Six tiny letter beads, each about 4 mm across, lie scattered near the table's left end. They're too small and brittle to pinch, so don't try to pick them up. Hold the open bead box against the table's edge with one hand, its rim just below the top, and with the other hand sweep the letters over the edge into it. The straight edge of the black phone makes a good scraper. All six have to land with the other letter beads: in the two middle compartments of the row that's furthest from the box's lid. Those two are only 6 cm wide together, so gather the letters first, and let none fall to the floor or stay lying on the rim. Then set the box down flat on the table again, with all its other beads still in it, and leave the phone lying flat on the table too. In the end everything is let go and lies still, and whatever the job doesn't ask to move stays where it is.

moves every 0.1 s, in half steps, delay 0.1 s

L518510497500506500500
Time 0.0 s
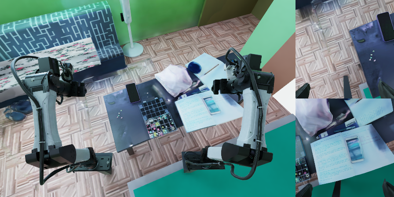C558 R587650356500588547600500500092 L410650354502590544600497501092

L536520494498512502500
L557530491498518502490
L569528489501522504490
L567528488503520504495
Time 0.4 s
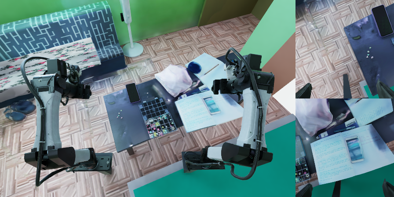C558 R587650356500588547600500500092 L417654354506591541600497492085

L567530486503520504492
L567534486501520504492
L571534487501520504500
L545522491501512504500
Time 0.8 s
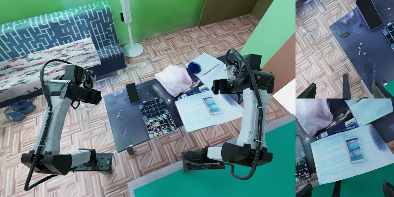C558 R587650356500588547600500500092 L430661352511591539597499477075

L545522491501512504493
L553524492503514504493
L567534488501520504500
L545522489500512502500
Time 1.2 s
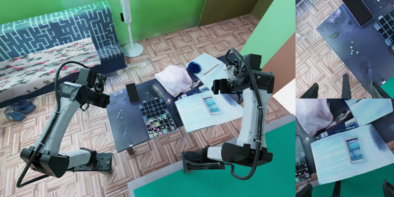C558 R587650356500588547600500500092 L440666351513592537594500465069

L543522491500512502493
L554528494500514502493
L569538491499520504500
L548532495499514504500
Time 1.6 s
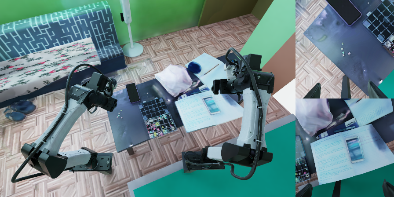C558 R587650356500588547600500500092 L450671349517592535589501455062

L548534495499512504492
L554534494499516504492
L569542491497520505500
L546534495497514505500
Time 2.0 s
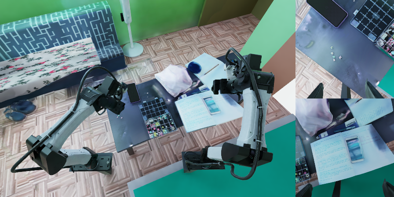C558 R587650356500588547600500500092 L460676348519593532583502445055

L548534495497514505492
L556534493499516504492
L571542491499522504500
L547534493499516504500
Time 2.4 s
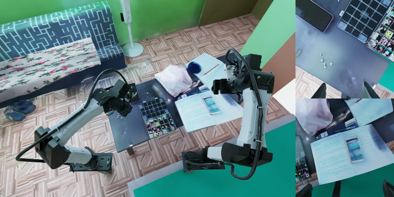C558 R587650356500588547600500500092 L471682347521593529577502436048

L547534493497516505493
L555534491499518504493
L573542491499524504500
L554528494498518502500
